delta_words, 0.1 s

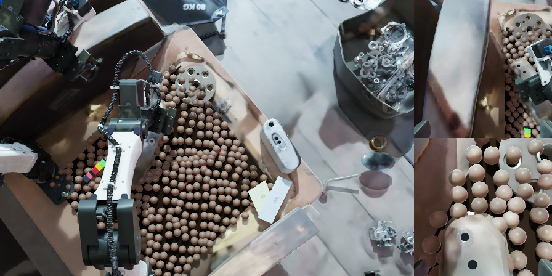R -145 1065 309, 16 88 45, 95 -1 -31, 94. L -280 819 374, 33 89 31, 70 -1 -71, 94. Camera 1123, 0 98 21, 100 0 0

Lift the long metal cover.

R left 5 up 5 away 6 tipaway 0
